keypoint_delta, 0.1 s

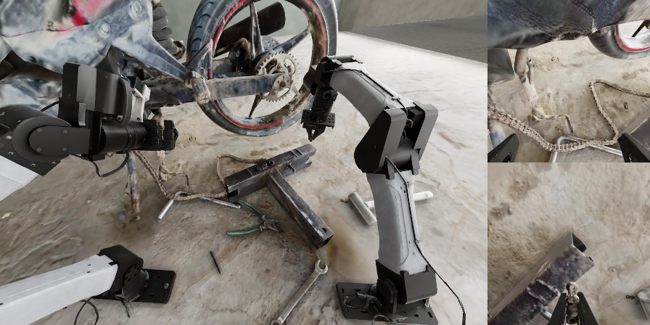R 237 397 528, 3 99 14, 95 1 -32, 11. L -232 261 377, 4 56 83, 100 2 -6, 95. Camera 554, -2 70 71, 100 3 0

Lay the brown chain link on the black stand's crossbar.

R503507504499501492490501500
